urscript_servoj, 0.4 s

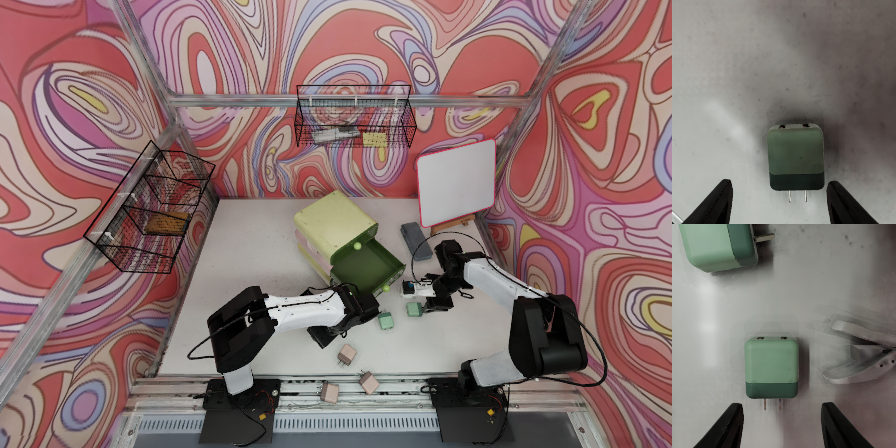R joints 6 86 51 -53 -16 -84, 240 -227 54, 1 30 -96, 100 1 1, 49. L joints -64 101 65 -64 -18 -109, 161 90 47, 21 30 -93, 70 -71 -7, 61. Camera -129 53 883, 64 0 -77, -1 -100 0
servoj([0.1044, 1.5019, 0.8887, -0.9262, -0.2760, -1.4638]) # right
rq_move(122) # right
servoj([-1.1103, 1.7710, 1.1371, -1.1155, -0.3160, -1.9067]) # left
rq_move(90) # left

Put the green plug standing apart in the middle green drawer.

servoj([0.1140, 1.5083, 0.8970, -0.9597, -0.2670, -1.4678]) # right
rq_move(121) # right
servoj([-1.1244, 1.7505, 1.1572, -1.1022, -0.3260, -1.9135]) # left
rq_move(87) # left
